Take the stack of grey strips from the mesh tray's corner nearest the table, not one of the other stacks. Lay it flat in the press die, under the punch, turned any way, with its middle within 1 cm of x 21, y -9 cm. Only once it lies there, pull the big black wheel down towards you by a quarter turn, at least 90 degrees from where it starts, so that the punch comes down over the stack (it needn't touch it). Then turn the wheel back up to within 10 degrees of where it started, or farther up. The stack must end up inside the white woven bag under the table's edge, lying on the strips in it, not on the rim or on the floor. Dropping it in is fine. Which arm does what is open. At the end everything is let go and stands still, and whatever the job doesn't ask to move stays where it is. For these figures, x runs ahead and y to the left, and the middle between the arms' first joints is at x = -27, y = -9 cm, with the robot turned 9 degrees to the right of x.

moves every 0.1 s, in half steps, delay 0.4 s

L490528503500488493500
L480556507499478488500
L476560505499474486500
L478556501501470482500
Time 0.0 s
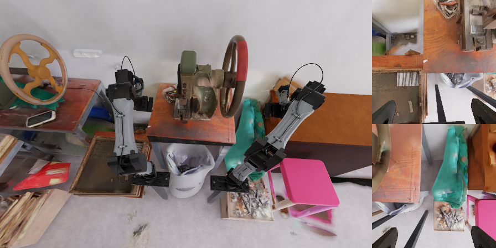C557 R602652362500589546600504493092 L441651374505589546600499490092

L478552501508466480500
L483546500506470481500
L483552500505468479500
L479556505506468478500
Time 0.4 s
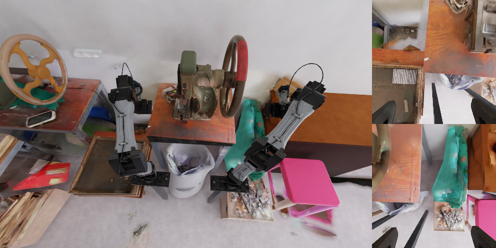C557 R602652362500589546600504493092 L437663376504590543600494503092

L481552504505470479500
L482552503504468478500
L480556507505468479500
L482554506503470480500
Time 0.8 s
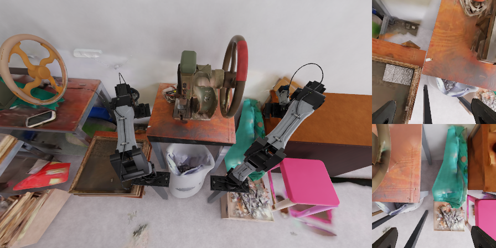C557 R602652362500589546600504493092 L432677377504589545596484523092

L481558504502468479500
L477564509501466477500
L480564507499470478500
L480568507498468477500
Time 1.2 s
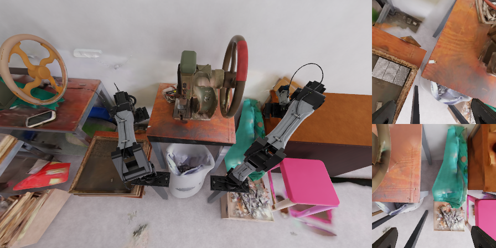C557 R602652362500589546600504493092 L429686378504589546590477537092

L479568508501466477500
L480562507501468477500
L481568504498468477500
L477570509501466477500
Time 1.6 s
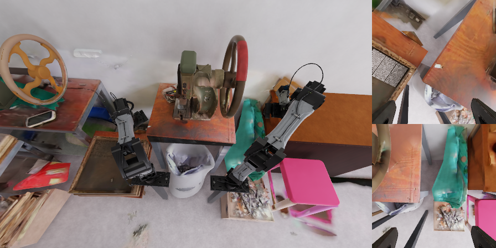C557 R602652362500589546600504493092 L424698380504588547579468553092

L480564507499470478500
L481568501498468477500
L478570506501466477500
L480564507499470478500
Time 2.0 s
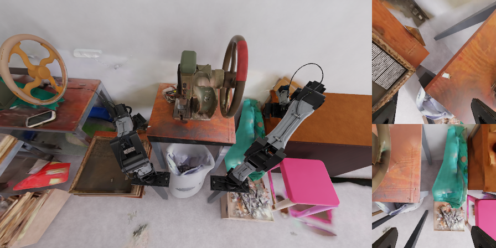C557 R602652362500589546600504493092 L420709381504588548567462564092

L485570503498468477500
L483570510501466477500
L485566506499468478500
L490572503498468477500
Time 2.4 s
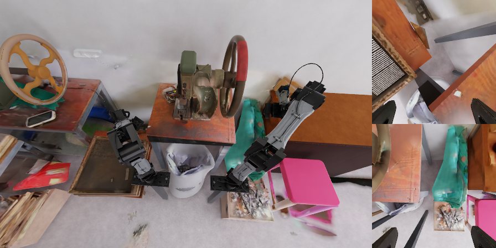C557 R602652362500589546600504493092 L416721382504588547552457574092

L492566506499470478500
L495564506499470478500
L498542501498478484500
L500534503499482486500
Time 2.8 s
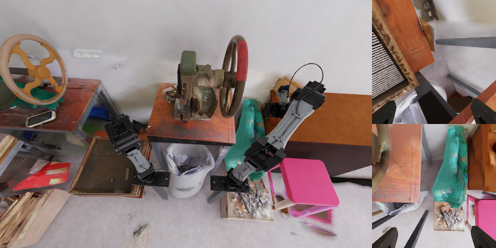C557 R602652362500589546600504492092 L413732384504587549535453581092

L499530506502484489500
L499534506500486490500
L502530503500488490500
L502524503500490490500
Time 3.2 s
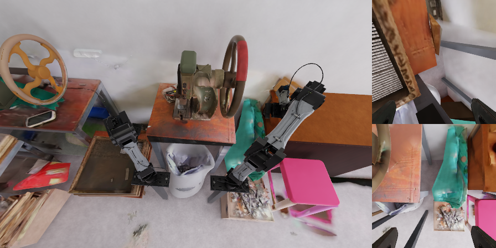C557 R602652362500589546600504492092 L412741385504588548521452585092

L502520503500490493500
L502518506500492493500
L500518507501492494500
L500518507501494494500
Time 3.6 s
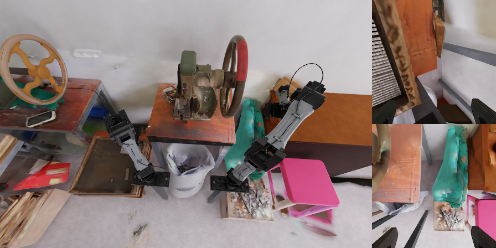C557 R602652362500589546600504492092 L412746385504588548513452587092

L499510508502496496500
L499504508
L498498511
L498498511
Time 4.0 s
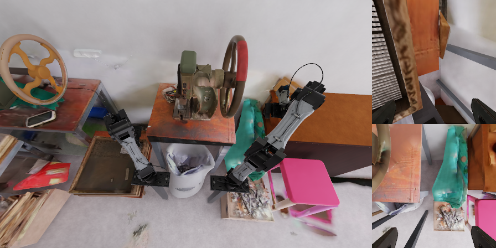C557 R602652362500589546600504492092 L412749385505588547508452588092

L498498511
L500498510
L499498508
L497496510
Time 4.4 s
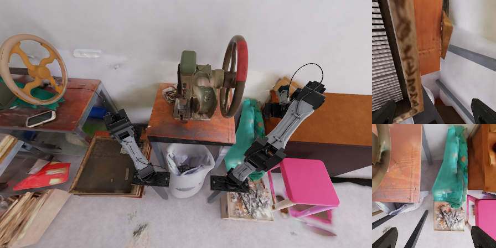C557 R602652362500589546600504492092 L412750385505588547506453588092

L496496508
L496496508
L496498505
hold
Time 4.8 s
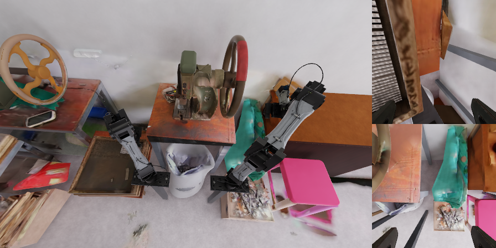C557 R602652362500589546600504492092 L412750385506588548506452588092

hold
hold
L498502511
L494504522
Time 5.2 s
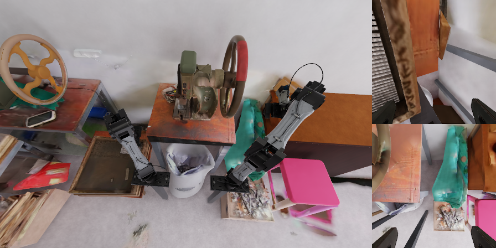C557 R602652362500589546600504492092 L412750386505587548506452587092

L495508524
L502510516
L505516506
L506524505
L508528501
L500500500500500500500
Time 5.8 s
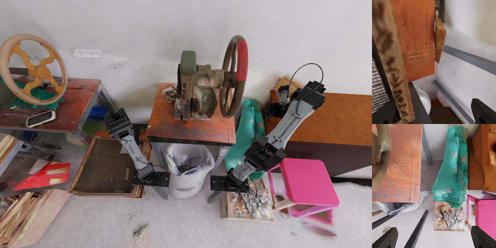C557 R602652362500589546600504492092 L410750389505587549506450587092

L500500500
hold
hold
L504504495497500500500
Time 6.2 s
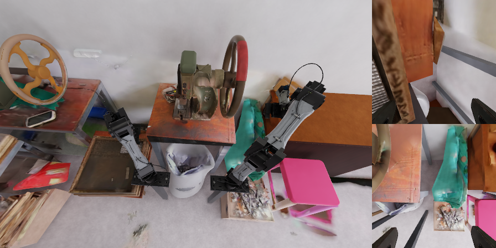C557 R602652362500589546600504492092 L410750391504586551506449586092

L504506492493500500500
L506508491493500500500
L507512493
L505512496
L503514498
L500510500
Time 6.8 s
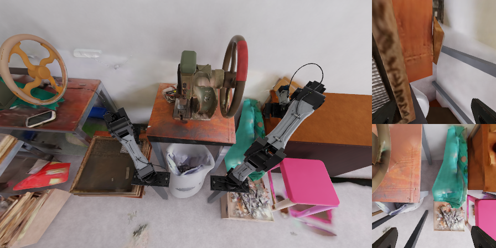C557 R602652362500589546600504492092 L410750390505587549505450587092

L497506500
hold
hold
hold
